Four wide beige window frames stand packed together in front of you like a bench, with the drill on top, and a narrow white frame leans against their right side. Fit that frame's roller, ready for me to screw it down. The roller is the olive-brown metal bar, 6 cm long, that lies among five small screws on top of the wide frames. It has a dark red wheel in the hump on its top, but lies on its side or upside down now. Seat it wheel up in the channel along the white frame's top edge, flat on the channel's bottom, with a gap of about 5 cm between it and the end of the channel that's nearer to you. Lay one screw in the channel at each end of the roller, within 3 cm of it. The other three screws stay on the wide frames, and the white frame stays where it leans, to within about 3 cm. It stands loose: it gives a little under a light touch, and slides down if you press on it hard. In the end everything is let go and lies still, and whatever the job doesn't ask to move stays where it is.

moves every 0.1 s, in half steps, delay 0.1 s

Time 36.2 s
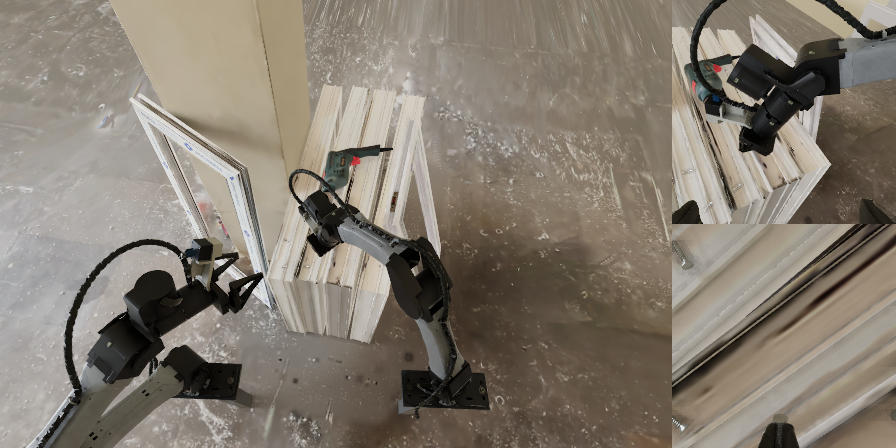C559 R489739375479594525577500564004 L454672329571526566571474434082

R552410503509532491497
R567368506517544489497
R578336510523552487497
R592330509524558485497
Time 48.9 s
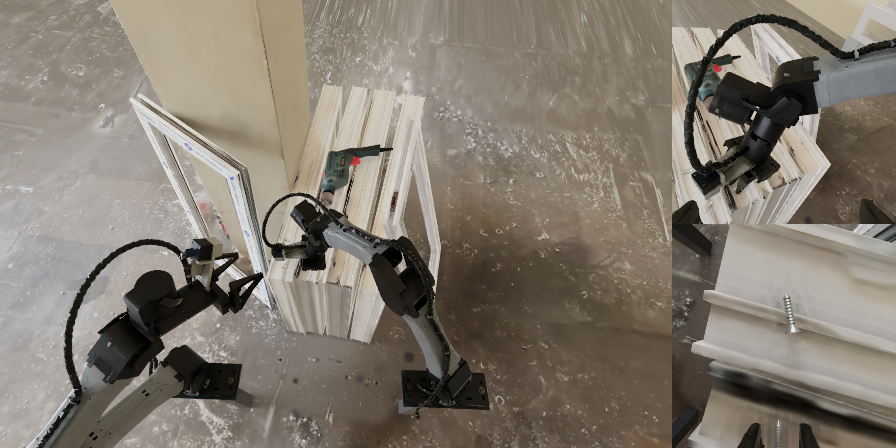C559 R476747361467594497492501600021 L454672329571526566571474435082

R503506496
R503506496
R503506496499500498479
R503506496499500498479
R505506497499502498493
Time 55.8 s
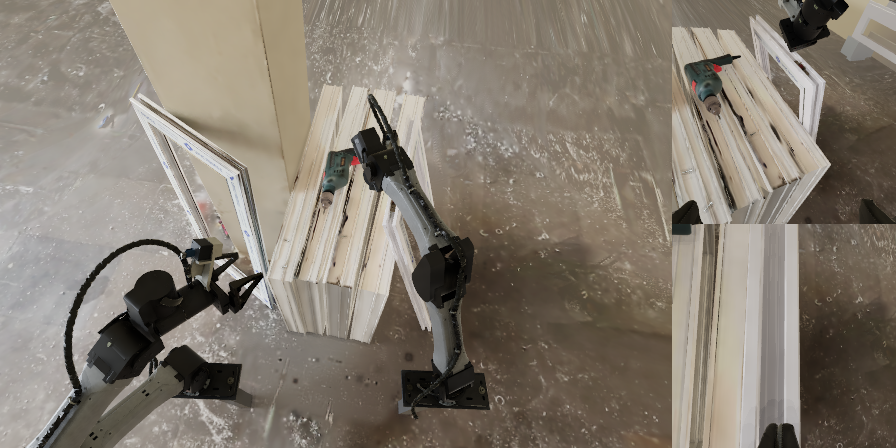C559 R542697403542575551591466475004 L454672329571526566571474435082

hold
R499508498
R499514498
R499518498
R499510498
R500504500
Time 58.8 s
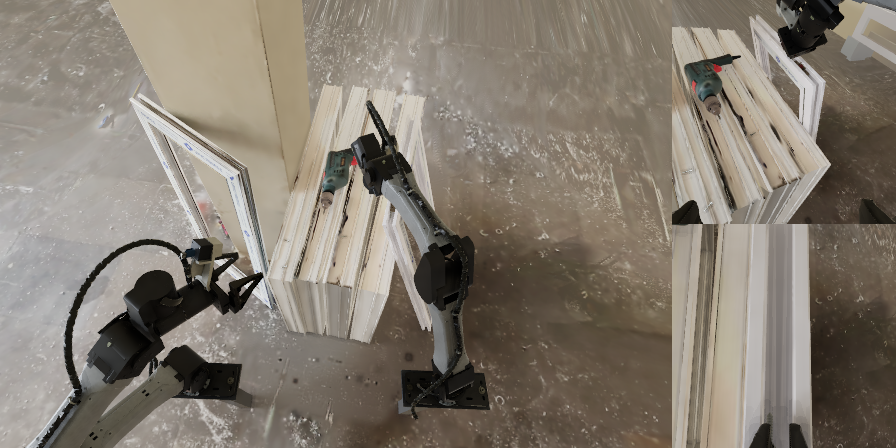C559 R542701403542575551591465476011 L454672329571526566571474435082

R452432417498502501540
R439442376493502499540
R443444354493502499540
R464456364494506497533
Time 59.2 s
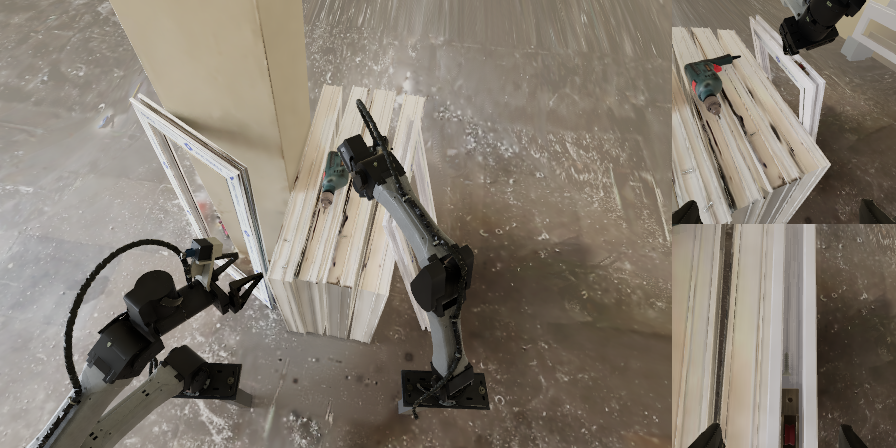C559 R533691392539576553592468478069 L454672329571526566571474435082

R484474383493510495514
R497492420493512492500
R503504443493510492500
R509506466493508492500
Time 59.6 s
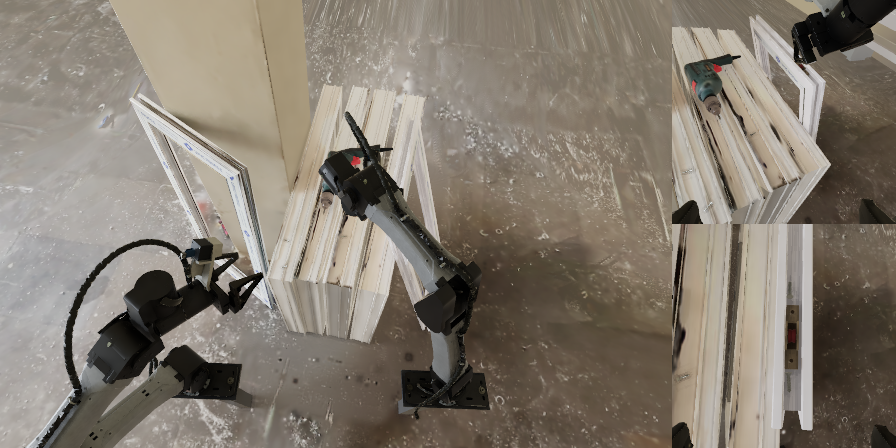C559 R527685375538577552592469477092 L454672329571526566571474435082

R509502479496506493500
R509498488499504494500
R506496490499502494500
R507496492499502494500
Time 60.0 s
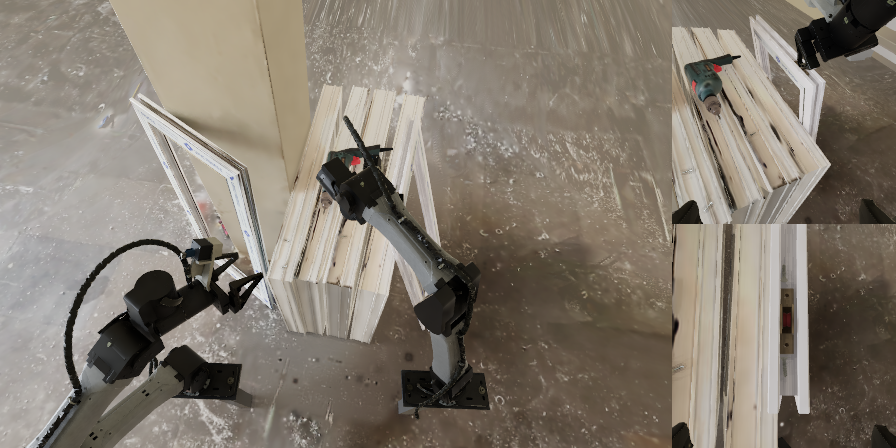C559 R527686373540577549592468475092 L454672329571526566571474435082

R507496492499500494500
R503496494
R503498496
hold
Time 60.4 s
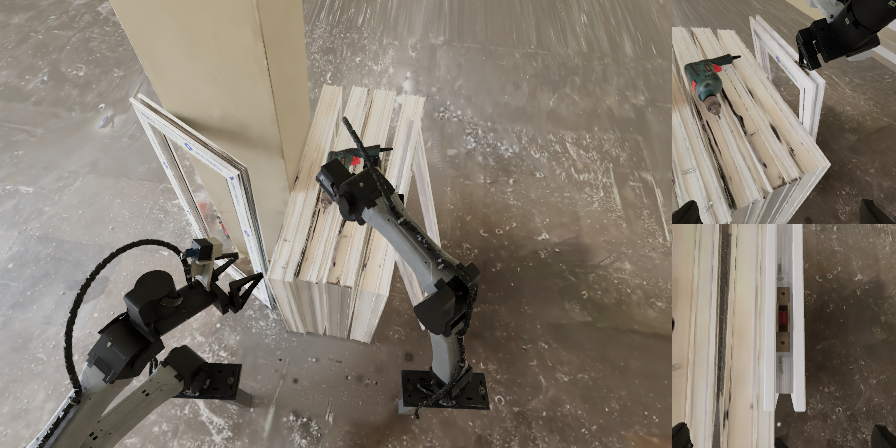C559 R528686372542577549591467475092 L454672329571526566571474435082

hold
hold
hold
hold
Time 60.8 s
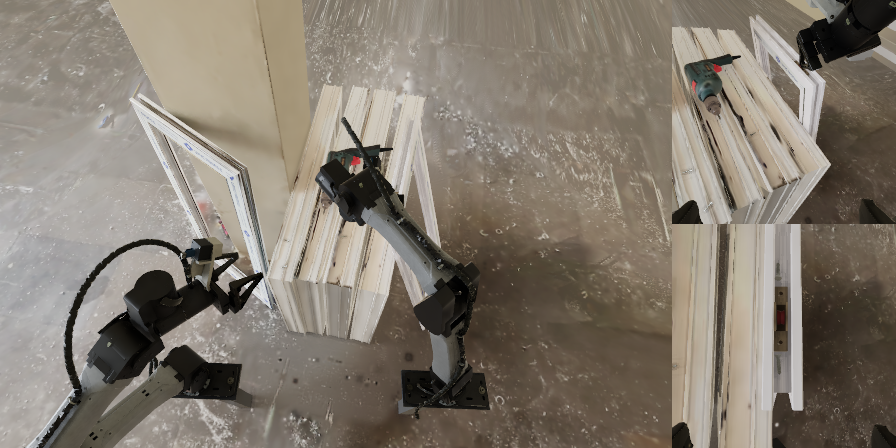C559 R528686372542576549591466475092 L454672329571526566571474435082

hold
hold
hold
hold
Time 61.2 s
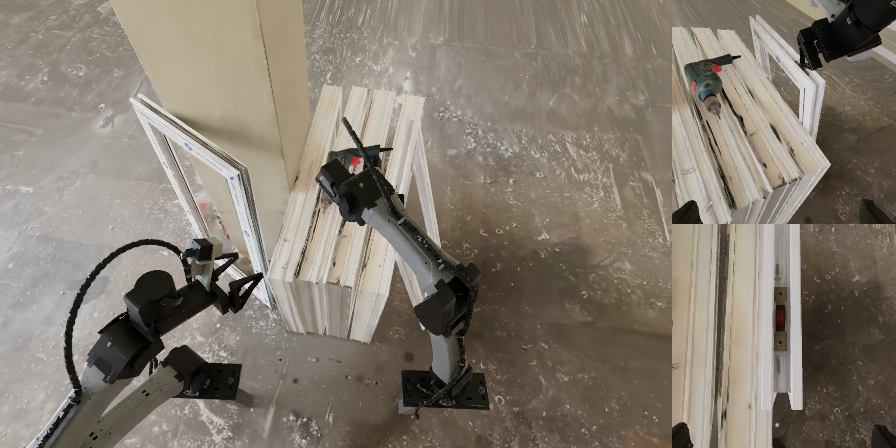C559 R528686372542576549591466475092 L454672329571526566571474435082

hold
hold
hold
hold
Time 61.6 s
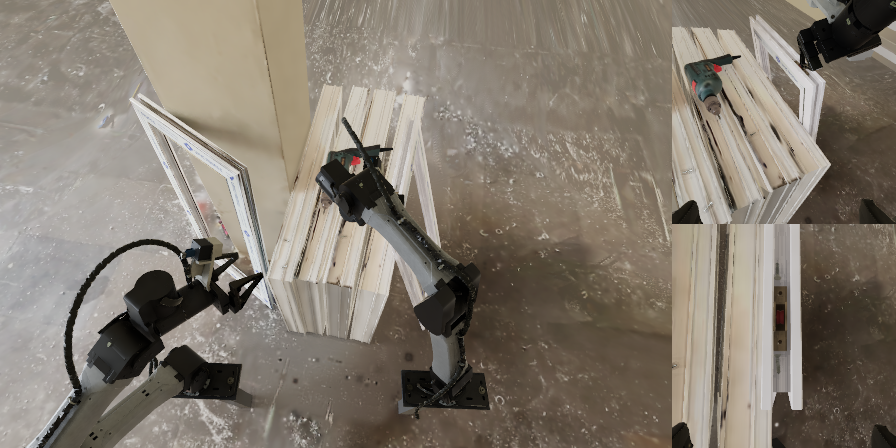C559 R528686372542576549591466475092 L454672329571526566571474435082

done
